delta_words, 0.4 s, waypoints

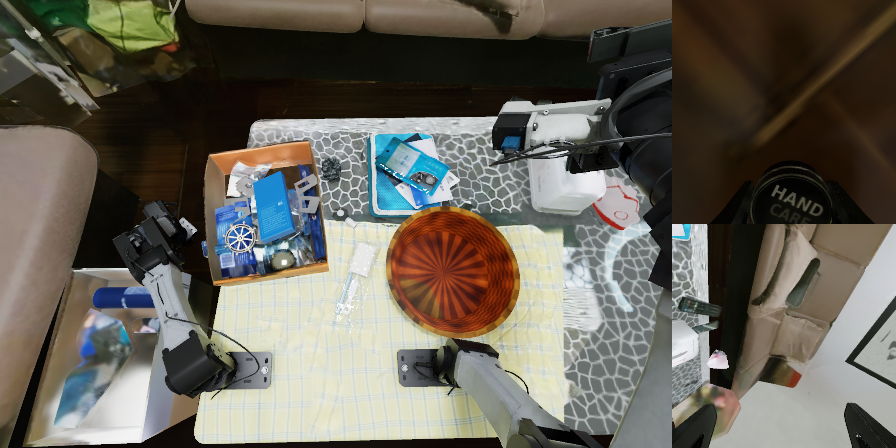R 281 270 264, 14 41 90, -30 -85 44, 92. L -542 1103 351, -23 95 19, 65 0 76, 53. Camera 736, 1 94 34, 100 -1 0

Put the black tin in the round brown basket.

R right 0 tipaway 0 open 1 L right 6 up 29 near 5 tipaway 0 close 41
